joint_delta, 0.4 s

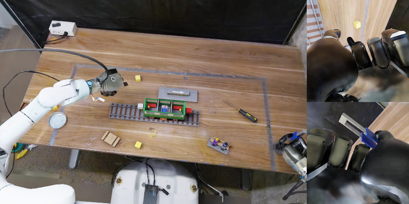R joints -135 -60 45 -95 -126 -33 -38, 391 -549 175, 86 -34 -38, -35 -94 4, 17, tips 37 -144 241, 38 -170 241, 32 -137 144, 51 -142 133, 63 -144 118. L joints 23 75 45 -111 47 -25 -14, 552 209 159, 31 8 -95, 75 -64 19, 19, tips -40 151 233, -40 178 232, -17 148 143, 1 156 132, 19 161 122. Camera 32 1 1135, 43 4 -90, 9 -100 0

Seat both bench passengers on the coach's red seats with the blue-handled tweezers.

R480593397299242475805498t500500500 L500500500500500500500503t500501500i500499500
